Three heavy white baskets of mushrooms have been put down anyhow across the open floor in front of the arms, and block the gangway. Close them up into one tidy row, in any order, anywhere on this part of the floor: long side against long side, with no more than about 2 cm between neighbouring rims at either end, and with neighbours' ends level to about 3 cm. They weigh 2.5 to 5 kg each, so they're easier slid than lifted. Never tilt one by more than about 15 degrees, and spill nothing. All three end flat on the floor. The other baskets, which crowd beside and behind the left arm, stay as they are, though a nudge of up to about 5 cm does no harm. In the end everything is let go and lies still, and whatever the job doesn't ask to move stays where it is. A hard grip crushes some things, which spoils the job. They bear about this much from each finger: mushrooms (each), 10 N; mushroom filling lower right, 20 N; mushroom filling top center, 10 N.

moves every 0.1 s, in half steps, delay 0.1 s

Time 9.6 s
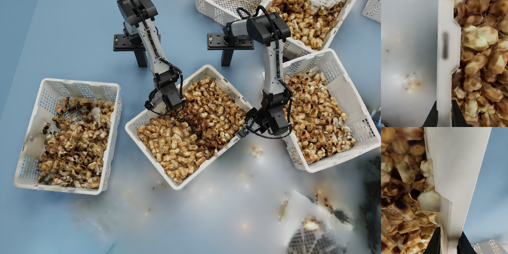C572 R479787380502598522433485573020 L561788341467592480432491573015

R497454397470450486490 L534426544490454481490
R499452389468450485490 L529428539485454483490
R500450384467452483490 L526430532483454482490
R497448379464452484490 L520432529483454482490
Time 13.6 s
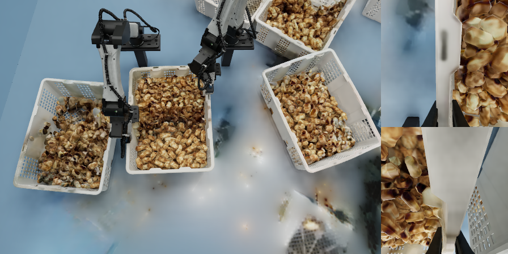C572 R438786354499597523400500495016 L521788393501597475400499495016

R528458457475492501490 L516472473475492495490
R530454457475492501490 L516472473477492493490
R530450457475492501490 L516472473477492493490
R500500500500500500490 L500500500500500500490
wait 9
R502498498500500500540 L500500498500500500540
R502498498500500500540 L500500498500500500540
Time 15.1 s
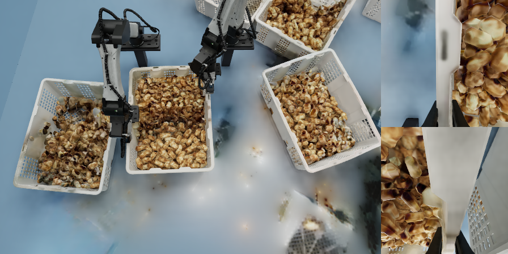C572 R438786354499597522400500495020 L521788393500596474400499494021

R502498498500500500540 L500500498500500500540
R498498498500500500517 L498498498498500500516
R496498499500500500511 L498498498498500500511
hold
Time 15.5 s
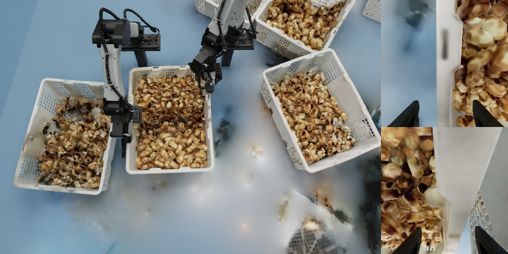C572 R439786354499597522400500494068 L521788394500597474400499494068

hold
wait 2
R497484495 L501472504
R498468491 L504446511498502500500
R494444480493500503500 L537418498505492497500
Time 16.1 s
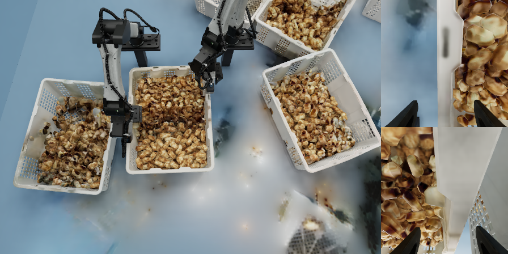C572 R439786354499597523400500494069 L521786394500597474400499495070

R488424471487500505500 L571404484513478495500
R469422461478504510500 L614424471524462491500
R452424449471506512500 L634450473532458493500
R435444441468510516500 L638474476537464491500
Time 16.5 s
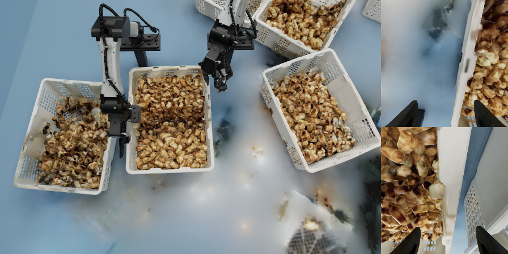C572 R439778350498598518400499494069 L533771386506596474403500477070

R419460438467512520500 L631486472536470493500
R416478431465512519500 L623490461534480495500
R417484419459512520500 L624488453530486494500
R424496412457510520500 L625492449530494492500
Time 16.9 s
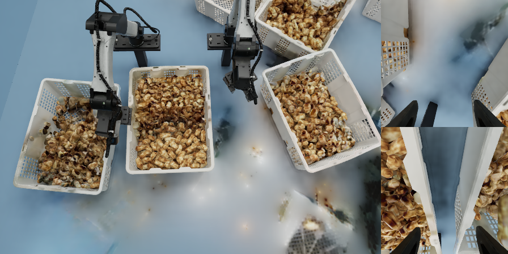C572 R429774345494599508400494502069 L556767378515598491411510455070

R428506413455508519500 L629496450531500490500
R444524425462506516500 L635500453533506487500
R456540439470504514500 L638504456536508485500
R467548454479502512500 L640516458538512486500
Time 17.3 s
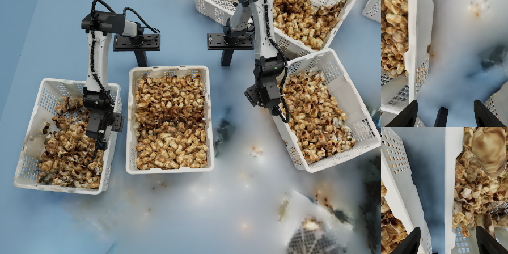C572 R422775337489599494401490508069 L577766365520598502415519452070

R472556459485500511500 L639526462540514486500
R478562469492500509500 L612554481537516489500
R481562475494500507500 L589574496534514493500
R486552481494498507500 L548584516527512498500
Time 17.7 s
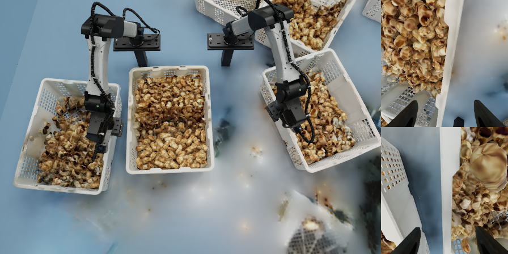C572 R420780333487599489401488509069 L597771355527595513415531457070

R492544482494498509500 L525582516518510500500
R493538484494498507500 L510564512510508500500
R493536486496498507500 L503554507506506499500
R490532488496498507500 L500546510508506500500
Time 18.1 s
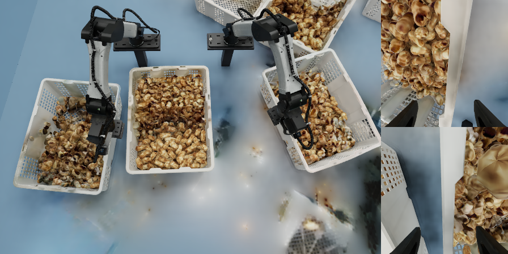C572 R420784332487598488401488509069 L600779355528594519413534463070

R490530490496498507500 L501540513508504500500
R490526490496498507500 L503534515508504500500
R491526492496498507500 L501532516508502500500
R491526492496498507500 L501532516508502500500
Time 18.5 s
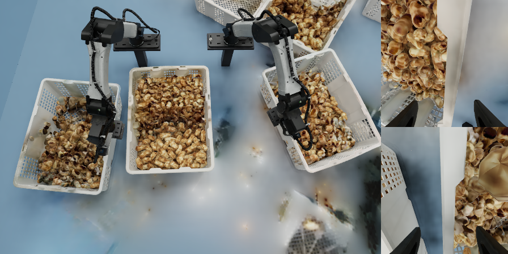C572 R420784332487598488401488509069 L600781355529594519413534463070

R491526492497498505500 L501532516508502502500
R494522491497498505500 L501526515508502502500
R496512491 L502516509
R495504493 L503504503
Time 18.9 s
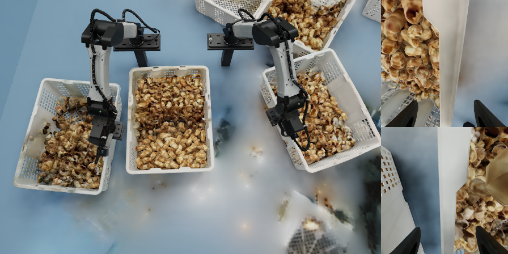C572 R419788332485598488401486508069 L600784357528593522413535465070

R499498494
hold
hold
hold
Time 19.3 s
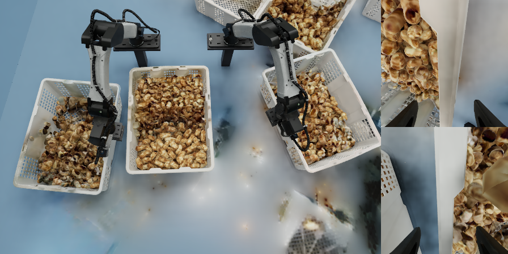C572 R418788331484598486402485508069 L600785357529593522413535466070

hold
R502498502502500498460 L498498502500500500460
R502496502502500498460 L498496502500500500460
R502492502502500498460 L500492502500500500460
R502492500500500500469 L500492500498500500469
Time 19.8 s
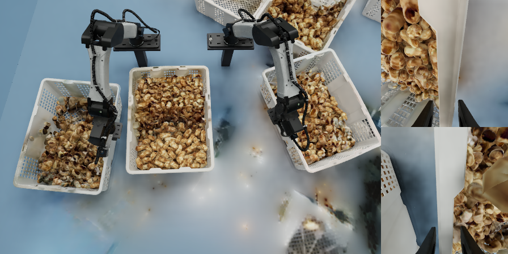C572 R418788331484598486402485508026 L600785357529593522413535466026

R500492498500500500478 L500492500498500500479
R494490499500502500488 L496492499498496502488
R492490519500510500488 L470484486496506501488
R488488536500516500488 L444470474496516501488
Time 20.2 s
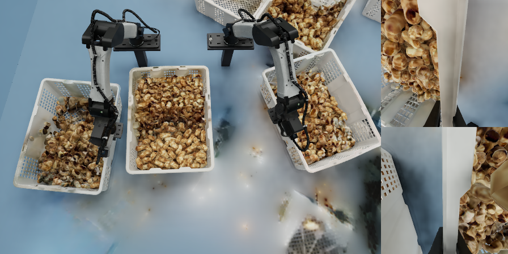C572 R419788330484598486401485508012 L601785357530593523412536469013

R490486539500516500490 L446466474496514501490
R497482563502516498490 L425462468495522503490
R506478587507518497490 L402458459495528505490
R518474608511512496490 L392460459494528507490
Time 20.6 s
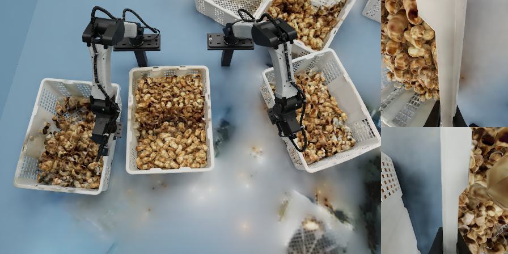C572 R419788330482596480402484509012 L600785357534591524413540470013

R528474627518506494490 L388460460494528511490
R535472632522504494490 L390464460493528515490
R537470633522504494490 L393462463490528518490
R542472631522502494490 L393464465490526518490
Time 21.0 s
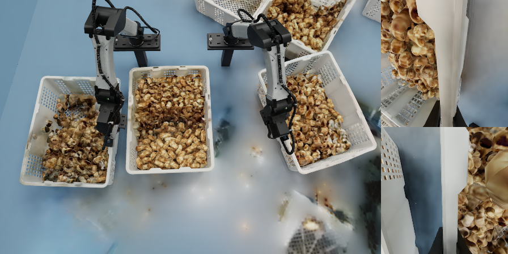C572 R423788339483595475401483503012 L594785357539589525414545474013

R544468628522502494490 L389464464490526520490
R538470612519504496490 L387464464489526522490
R531474594517508495490 L385468465489526522490
R521478574515512495490 L382470467489526524490
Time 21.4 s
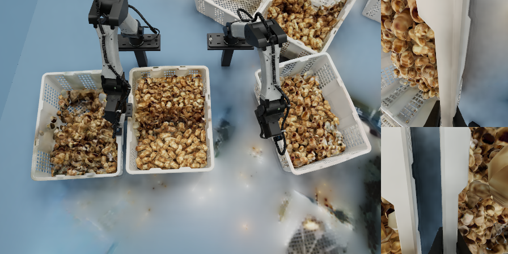C572 R428788350484596477402482494012 L589784357541588524414546477013

R513482562513514495490 L380468467489526524490
R511482555514516493490 L380466467488526526490
R511480555514516493490 L378464466488526526490
R511480555514516493490 L376464468488526526490
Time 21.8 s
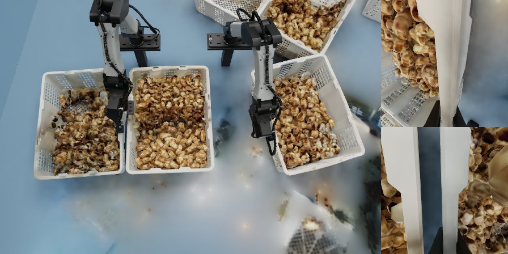C572 R429788351484596477402482493012 L583785356542588523414547479013

R511480555514516493490 L379456474493528525490
R511480555514516493490 L394450490500532520490
R511480555514516493490 L406448492500530518490
R511480555514516493490 L405446496500530518490
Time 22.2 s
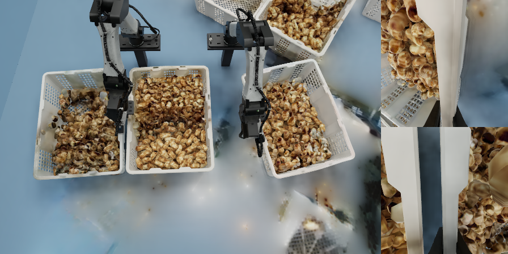C572 R429788351484596477402482493012 L573787354540590518412543479013

R511480555514516493490 L396442497500530518490
R511480555514516493490 L390442497500530518490
R511480555514516493490 L388442497502530519490
R511478555514516493490 L390444499502530519490
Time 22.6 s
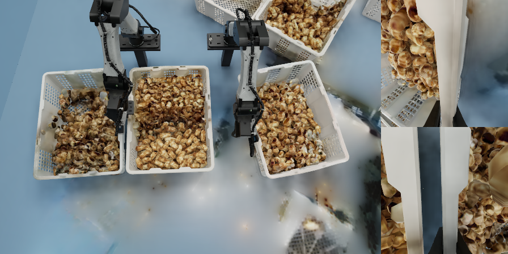C572 R429788351484596477402482493012 L568787354541590517412543482013

R511478555514516493490 L391444502502528519490
R511478555514516493490 L394446506502528519490
R511480555514516493490 L394446508502528519490
R511480555514516493490 L394446510502526519490
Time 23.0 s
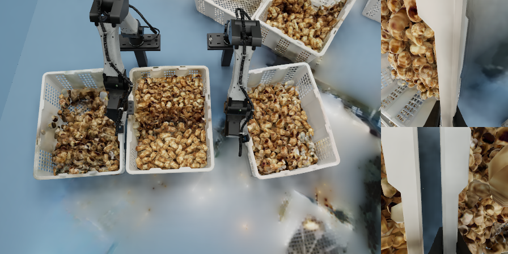C572 R429788351484596477402482493012 L560787354541590515411543485013

R511480555514516493490 L394448510502526519490
R511480555514516493490 L391446512502526519490
R511478555514516493490 L391446514502524519490
R511478555514516493490 L390448516502524519490
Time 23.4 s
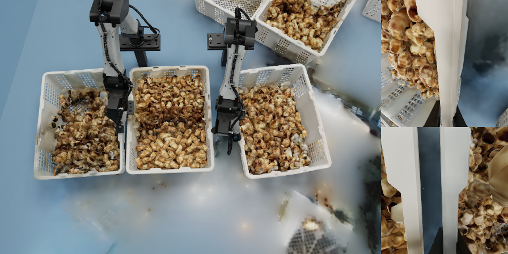C572 R429788351484596477402482493012 L552787355542590513411543489013

R511478555514516493490 L392448516502522519490
R511478555514516493490 L394450518502520519490
R511478555514516493490 L396448519504520519490
R511480555514516493490 L395450521504518519490
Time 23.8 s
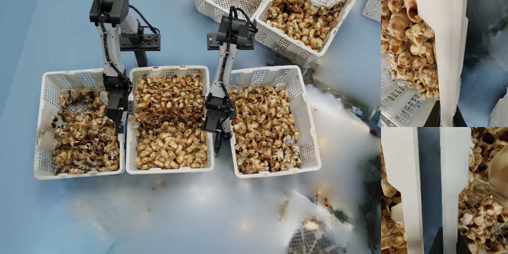C572 R429788351484596477402482493012 L544787356542590511410543492013

R511480555514516493490 L395452523505518517490
R511480555514516493490 L397450525505518517490
R511480555514516493490 L397448525505516517490
R511478555514516493490 L400450528505514517490
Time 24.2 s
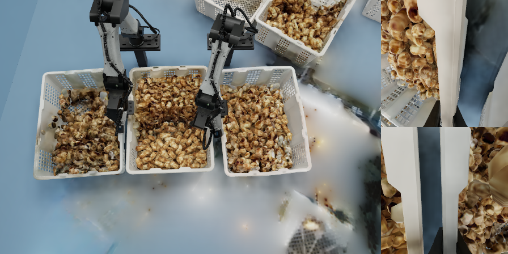C572 R429788351484596477402482493012 L536787358542590509410543495013

R511478555514516493490 L402450528507514516490
R511478555514516493490 L411452524507512516490
R511478555514516493490 L411454524506512518490
R511478555514516493490 L413456525506512518490
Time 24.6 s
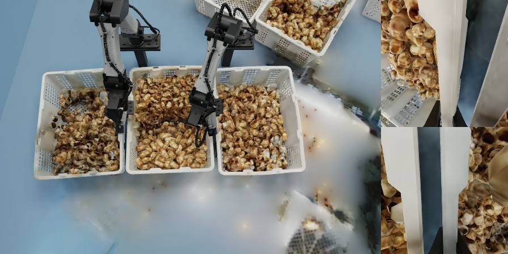C572 R429788351484596477402482493012 L532787359543590508410543497013

R511480555514516493490 L413458525506512518490
R509480547514512493490 L430466524506508520490
R506480540514510493490 L442472524508504520490
R505480534514508493490 L451476527508502522490
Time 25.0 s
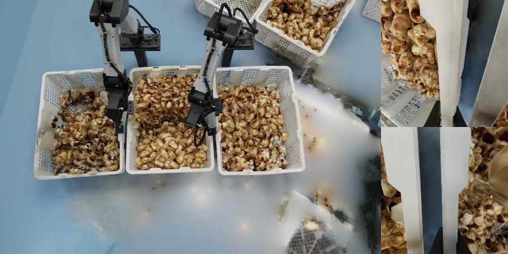C572 R429788351484596477402482493012 L532787359544589508410544497013

R504478529514508493490 L460480526508500522490
R504478529514508493490 L460480526508500522490
R503480525514506493490 L466480527508500522490
R503482523514506493490 L470478526508498520490
R502482519513504495490 L476476528508496520490
R501484516513504495490 L482476529508494520490
R499484512511502494490 L486474528508494520490
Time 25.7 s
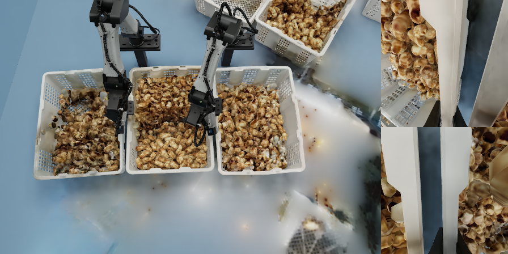C572 R429788351484596478402482493012 L532787359544590507410544497013

R500484510511502494490 L490474529508494520490
R500484510509502494490 L486474530510494519490
R502482511508502493490 L486470530511494517490
R500482510507502495490 L486468530511494517490
